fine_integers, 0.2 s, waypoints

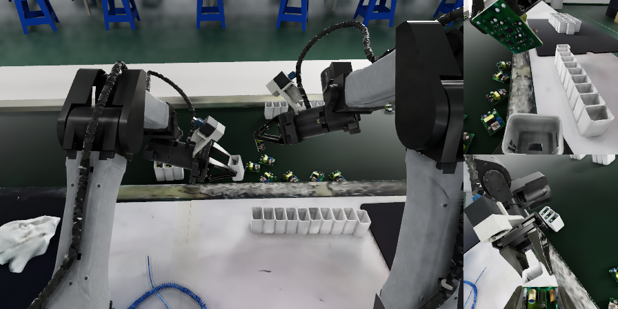R 423 -62 175, 24 87 -42, 78 -43 -46, 29. L 406 2 93, -14 -96 -23, -99 14 2, 35. Camera -109 11 573, 76 -1 -65, -2 -100 -1
42318,-6199,17507,-19504,-7942,-8223,2947,40648,246,9347,12724,-14334,9815,3547

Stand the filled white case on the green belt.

41828,-3476,20445,-16995,-8617,-9703,2322,41019,631,10002,12707,-13893,10119,2916
